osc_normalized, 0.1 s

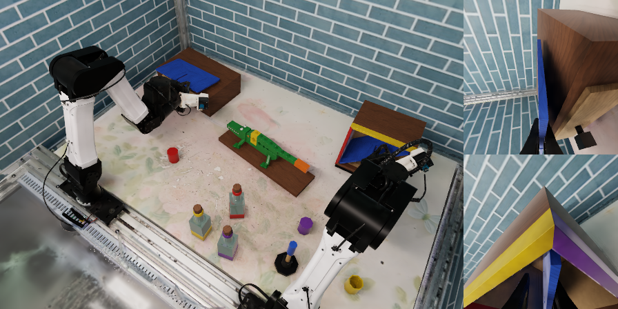R 525 -329 134, 98 16 -9, 5 -71 -70, 25. L 454 312 112, 96 21 -19, -19 -3 -98, 6. Camera -164 -296 817, 51 35 -78, 57 -82 0

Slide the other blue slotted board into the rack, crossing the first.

[-0.003, 0.002, -0.004, -0.004, 0.004, -0.008, 0.45, 0.002, -0.003, -0.004, 0.006, -0.002, -0.002, 1.00]
